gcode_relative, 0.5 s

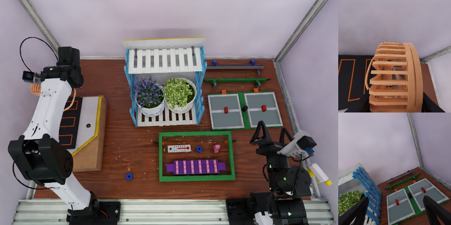R 233 -324 262, 99 -13 -1, -12 -91 -40, 93. L 431 447 223, 25 74 -63, 96 -8 28, 56. Camera 9 11 875, 42 0 -91, -2 -100 -1

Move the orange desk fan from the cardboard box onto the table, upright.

T2 G91 G1 X58.1 Y-6.8 Z-4.5 A-3.4 B-4.5 C-6.4 S15.4
